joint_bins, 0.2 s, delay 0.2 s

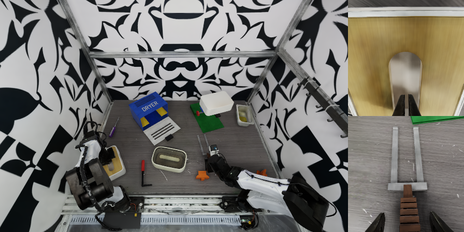R joints 45 64 16 -4 25 27, 229 -171 38, 70 11 -71, 16 -99 1, 60. L joints 29 82 51 -55 1 1, 206 422 61, 4 2 -100, 49 -87 1, 7. Camera -115 53 894, 62 -1 -78, 0 -100 0

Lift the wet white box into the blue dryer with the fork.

128 129 128 128 128 128 55 128 128 128 128 128 128 16
